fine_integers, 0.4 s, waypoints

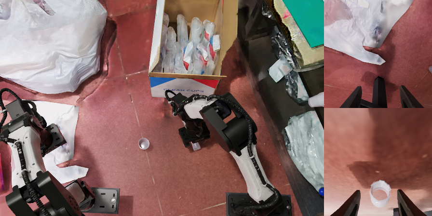R 225 -86 24, -34 -13 -93, 38 -92 -1, 55. L 165 394 216, 1 0 -100, 57 -82 0, 55. Camera -2 34 1211, 29 1 -96, 4 -100 0
22462,-8583,2392,29684,5913,-5639,5468,16507,39443,21564,29942,9462,149,5503

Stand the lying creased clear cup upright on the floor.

21923,-8968,1804,29500,5880,-6113,5406,16507,39427,21573,29932,9468,157,5426
